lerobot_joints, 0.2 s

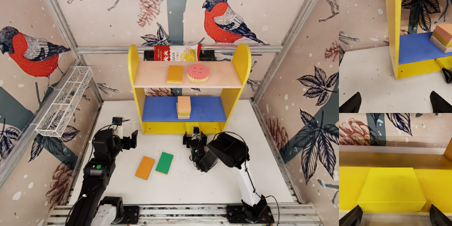R joints 39 131 46 69 39 9, 432 -91 26, 97 -3 -24, -2 -100 3, 94. L joints -4 44 37 -13 9 3, 306 261 256, 91 -19 -37, -20 -98 0, 93. Camera -122 57 898, 64 0 -77, 0 -100 -1
{"right_j1.pos": 39.3, "right_j2.pos": 131.2, "right_j3.pos": 46.0, "right_j4.pos": 68.6, "right_j5.pos": 38.9, "right_j6.pos": 8.6, "right_grip.pos": 100, "left_j1.pos": -3.5, "left_j2.pos": 44.4, "left_j3.pos": 37.3, "left_j4.pos": -13.4, "left_j5.pos": 9.0, "left_j6.pos": 2.7, "left_grip.pos": 99}

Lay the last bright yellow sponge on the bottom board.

{"right_j1.pos": 42.1, "right_j2.pos": 118.5, "right_j3.pos": 37.7, "right_j4.pos": 58.4, "right_j5.pos": 43.2, "right_j6.pos": 12.0, "right_grip.pos": 100, "left_j1.pos": -3.5, "left_j2.pos": 44.4, "left_j3.pos": 37.3, "left_j4.pos": -13.4, "left_j5.pos": 9.0, "left_j6.pos": 2.7, "left_grip.pos": 100}
